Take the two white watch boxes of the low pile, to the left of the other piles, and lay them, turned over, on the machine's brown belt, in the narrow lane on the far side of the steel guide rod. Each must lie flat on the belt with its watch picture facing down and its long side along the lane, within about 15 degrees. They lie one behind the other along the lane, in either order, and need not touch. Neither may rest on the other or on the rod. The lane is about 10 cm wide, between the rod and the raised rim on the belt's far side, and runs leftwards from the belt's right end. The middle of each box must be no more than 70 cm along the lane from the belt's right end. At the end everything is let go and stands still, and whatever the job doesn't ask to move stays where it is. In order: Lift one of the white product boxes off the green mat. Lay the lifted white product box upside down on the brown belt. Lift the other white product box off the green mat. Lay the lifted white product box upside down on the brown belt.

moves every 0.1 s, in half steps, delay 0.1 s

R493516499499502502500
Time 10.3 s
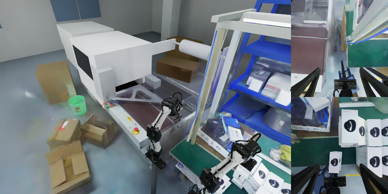C536 R657737392540586531564498423094 L564737495536588531566500424094

R484532497497502503500
R471554494495504506500
R461558494496504505500
R464548494497504503500
R468550495499506502500
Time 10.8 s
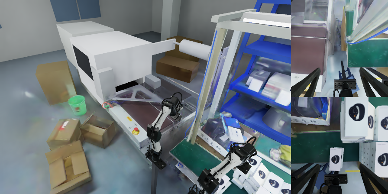C536 R651749390532591527564500423094 L564737495536588531566500424094

R470558496497506503500
R470562496497506503500
R473562496497506503500
R477564497496508502500
R478562498496508502500
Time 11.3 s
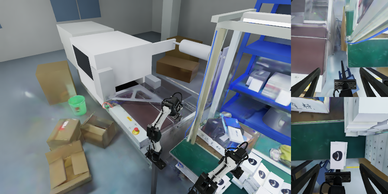C536 R643764389527594522563500423094 L564737495536588531566500424094

R481566498497508503500
R486564499497508503500
R488560498499508502500
R496540502
R499532502500506497500
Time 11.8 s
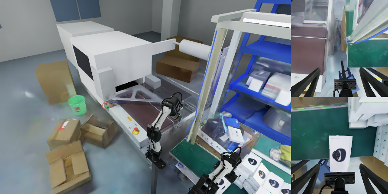C536 R638778388521596517562500421094 L564737495536588531566500424094

R500526503
R497528500498504499500
R497524497
R498518499
R498516499500502500500
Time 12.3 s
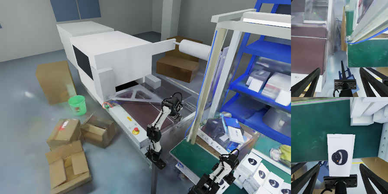C536 R638784388520597516561500421094 L564737495536588531566500424094

R497516500
R497516500
R494520498499502502500
R496514499
R497506500
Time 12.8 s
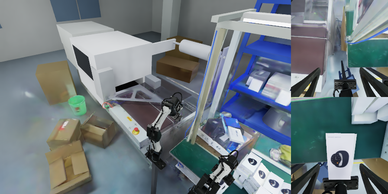C536 R637787388520597515561500420094 L564737495536588531566500424094

hold
R497504497
R497504497
R497504497
R497502497
hold
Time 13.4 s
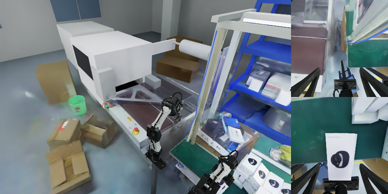C536 R637787388520597515560500420094 L564737495536588531566500424094

hold
hold
R503512503503500497500
R509524505505500494500
R507534504505500494500
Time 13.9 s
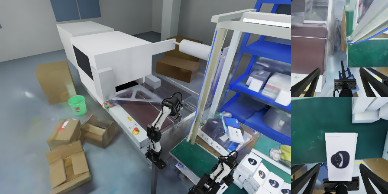C536 R637790388519597515560500420094 L564737495536588531566500424094

R509534505505500494500
R511532506505500494500
R511532506505500494500
R511528506504500495500
R509524505
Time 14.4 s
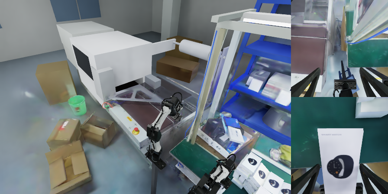C536 R636799387520597515560500420094 L564737495536588531566500424094

R509516505503500497490
R507512504501500498490
R503510500499500502469
R495510493496500505474
R494486495496500505479 L501500498
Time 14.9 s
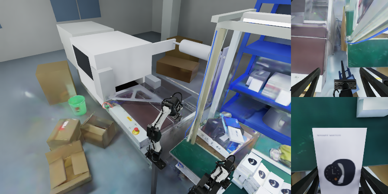C536 R637800387521596516560500420081 L564737495536588531566500424094

R495462496497500503479 L503500497498500499500
R491434505504502508479 L504502493495498496500
R488408518510506510490 L506502489492498494500
R487402525514506511490 L507504485491498492500
R468416536522508523490 L513508472483494489500
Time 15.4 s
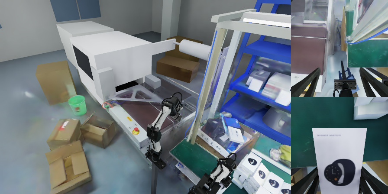C536 R637791389521596517558502419081 L564737494536588531566499425094

R452432543529510534490 L516512459476490485500
R440446551535512542490 L523514441467486478500
R439452558538514545490 L524514427459484471500
R441452563542514547490 L525510419455482466500
R444448568543514546490 L527506416455480463500
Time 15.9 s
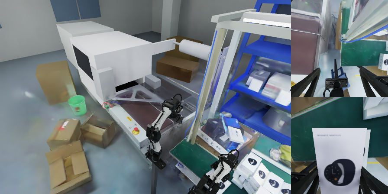C536 R630783396505595532548526416081 L567741487543589518570480432094

R446444569546514545490 L530504419454480462500
R447440570546514545490 L535500423454480462500
R449438572548514545490 L537498430454480462500
R452434574551514542490 L539498431455480460500
R456430578555514540490 L537496430455480460500
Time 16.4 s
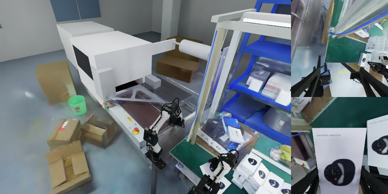C536 R621778406488586550528552419081 L571745473556583501572452450094

R456430578556514539490 L537494430455480460500
R456432575555514540490 L539490434453480459500
R456430575555512540490 L541490435453480459500
R458426577558512540490 L539490437453480459500
R459422578558512540490 L539486437453480459500
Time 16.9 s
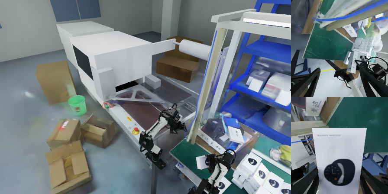C536 R614773416479568570505573431081 L576749461571570490566429475094

R459416578559512538490 L541484438455480458500
R464408579560512537490 L541482441453480459500
R478414562551506526490 L533476463467484468500
R481410557549506522490 L531472469469484469500
R484412554547506518490 L530472473473486470500
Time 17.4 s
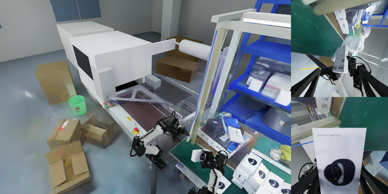C536 R607769426476547585480583448081 L581751450583553484553415500094

R476416551547504515490 L525484469472486474500
R488422540541504510490 L521480484479486478500
R498420537539506506490 L520476491484486479500
R499422533537506502490 L518476494488486480500
R496426530537504499490 L515482491488488483500
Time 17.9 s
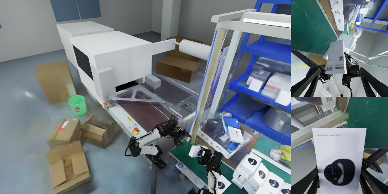C536 R603765432474534590467585458081 L583751443588542480545412514094

R496428527535502498490 L514482493488488483500
R497428526535504498490 L514482496490488484500
R497428526535504498490 L514480493491490482500
R498432524533502498490 L511480496493490484500
R502434520529502496490 L509478502494492485500
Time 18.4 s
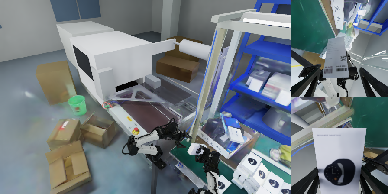C536 R601763435475527593461585465081 L585752440591538480541411521094

R504438517528500492490 L508478506497492487500
R503444513525500489490 L506478505499494489500
R503448513523498491490 L505480504500496490500
R501450511522498489490 L503482503500498490500
R502450510522498489490 L503484503502498491500
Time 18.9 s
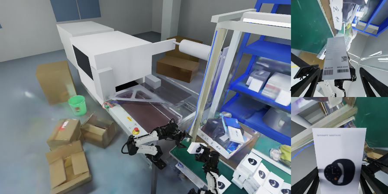C536 R601761436477524594460586468081 L586751441592534482538411524094

R501452508520498491490 L502490501
R501458508518498491490 L502494501
R501464506514498493490
R499472504511498496490
R499478502508498496490
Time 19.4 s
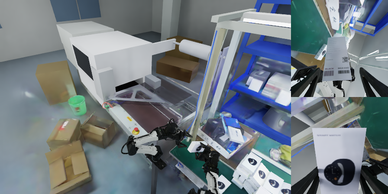C536 R602758437477519595463589473081 L586749441593532484535409524094

R499482502505498497490
R497488500
R497492500
R498496499
hold
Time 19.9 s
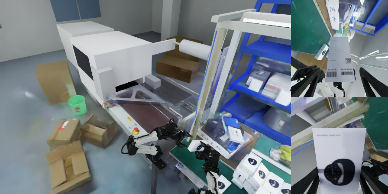C536 R602756437477517596464590476081 L586749441593532483535409523094

hold
hold
hold
hold
L510496500498494499500
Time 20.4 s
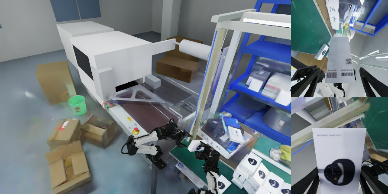C536 R601755437476517596464590476081 L586749441593532483535409523094

L521490499500488497500
L528490492498490496500
L532492490497490497500
L533496491497490497500
L531500487497492500500
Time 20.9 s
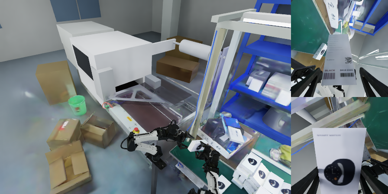C536 R601755437476517596465590476081 L589749436594531483534409524094

L527500489498494499500
L525500492498494499500
R500504500 L520498498498494499490
R500504500 L516498500498494499490
L512498502498496499469
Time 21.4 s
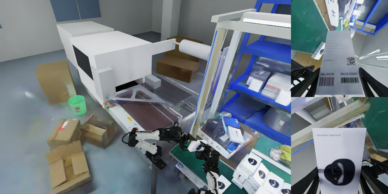C536 R601755437476517596464590476081 L593749433593532483535409524085

R500504500 L509496502498496499474
R493510496496496502515 L505502497499502502479
R485514493495492503515 L500508490499506504479
R490520474492488501512 L484506513499502507479
R499530457486488499500 L466496535501496506490
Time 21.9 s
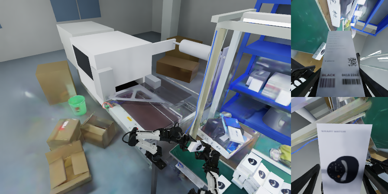C536 R600754436473516595466590475094 L593751433593534483537410524081

R519528448484494494500 L448500553505492512490
R535524451483500489500 L436500562513488519490
R532532459481500492500 L440486544513496516490
R520556460469494493500 L443474541516498516490
R513570459464488491500 L442472543519496518490
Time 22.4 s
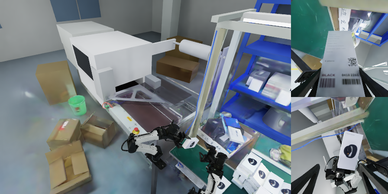C536 R608751428477520595475594475094 L582757447587550497548417529081

R508570462464488494500 L448472535519498515490
R503574461464486494500 L447478536520498519490
R503584458458486494500 L444482540521498522490
R501576462461488497500 L452482536518498520490
R500572459463488495500 L456488541518498522490
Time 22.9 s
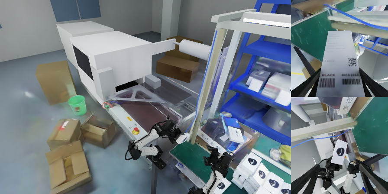C536 R613755423478536591490592461094 L571757459577562513558423528081

R501574454461488494500 L458492548518498525490
R502568457464490496500 L463488545518498522490
R501568454464490494500 L468488551519498524490
R503572453459490493500 L469488563521496525490
R503568456461492494500 L472488562521494522490
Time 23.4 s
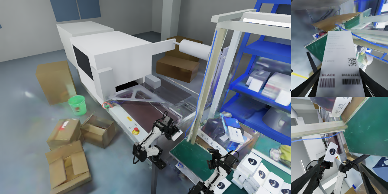C536 R616760418478550584504586450094 L563761469563574522569433529081

R503568453458492494500 L475488575524492525490
R502570450458492494500 L478488580524490528490
R502566450460494495500 L481484580524490525490
R502566450460494495500 L487484591525488526490
R501564449460494495500 L493480600529486524490
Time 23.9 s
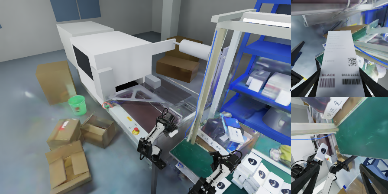C536 R620765414483563576518577439094 L559766481544584530579447532081

R501562449460494495500 L498476607531484523490
R502562447460494498500 L502470613533484522490
R500560446460494498500 L509470619533484522490
R500560446460494498500 L512472621532484524490
R493554452465496502500 L509468596529486516490
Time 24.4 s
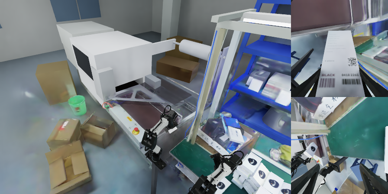C536 R624770409489574566530566431094 L558770498525588540584460536081

R493554452465496502500 L512468595529488516490
R495554452465496502500 L515468598529486519490
R498554449463496501500 L521472613529484521490
R495550452466498503500 L516474596527486517490
R494550451465498502500 L514472597527484517490
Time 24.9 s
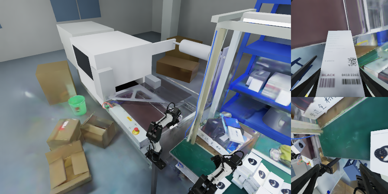C536 R628773405495581558538555426094 L562772513510587548587469538081

R495552449463496501500 L511470600528482520490
R496554445462496499500 L515472614528480523490
R492552450466496503500 L512474595526482519490
R494554448463498504500 L508476594525482520490
R493556445462498502500 L506474596525480523490
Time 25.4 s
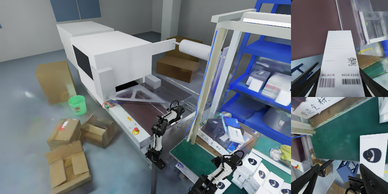C536 R631775402503586551546544423094 L565774527495583555588477542081

R494560441460496501500 L511476610528478526490
R488558446465498505500 L504478589523480522490
R489562444463498504500 L501480587522480523490
R491566441462498502500 L503478591524478525490
R496570439460496501500 L504480602526476529490
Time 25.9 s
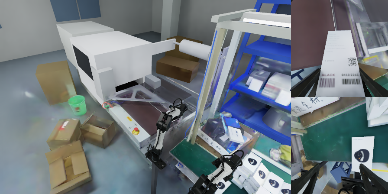C536 R634778397510591541551531420094 L569775544481577561587484547081

R493562445465496502500 L495486579520478527490
R499564445466496498500 L489494574518478528490
R505566444466498498500 L486494574517476530490
R506568443465498495500 L486496579519476531490
R505560447470498496500 L482500566516478528490
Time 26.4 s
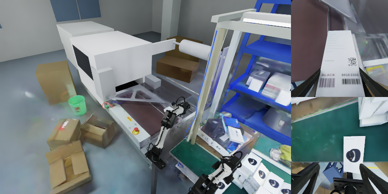C536 R637783392515594531556518419094 L574778560468568566584488552081

R502560447471498497500 L472508544511482525490
R501558449474500500500 L469506531509484523490
R498556452475500502500 L470504527510484519490
R496552455476500504500 L471502528510486516490
R493550458478500505500 L471502526510486516490
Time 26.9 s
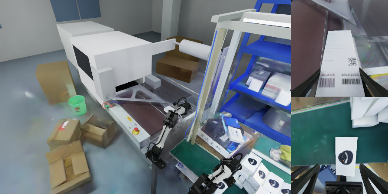C536 R640787389521594525559508420094 L575784565461565565583495555081

R487552459478502505500 L471498528511486515490
R486552460478502508500 L473494530513486513490
R486550460478502508500 L475494531514486511490
R486548460479502506500 L475494531514486511490
R485548462480504509500 L474490528512488510490
